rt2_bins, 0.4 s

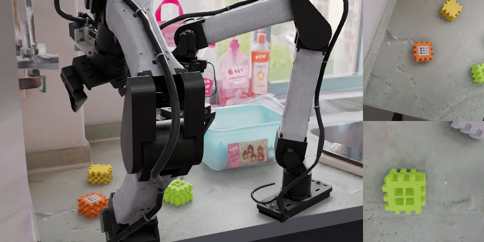R 200 -79 129, 8 -1 -100, 11 -99 2, 92. L 158 174 292, 58 -19 -79, -13 -98 14, 92. Camera -646 738 558, 69 -66 -30, -69 -72 0

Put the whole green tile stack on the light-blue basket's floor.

0 125 136 117 128 132 129 0 122 127 128 126 131 126 0
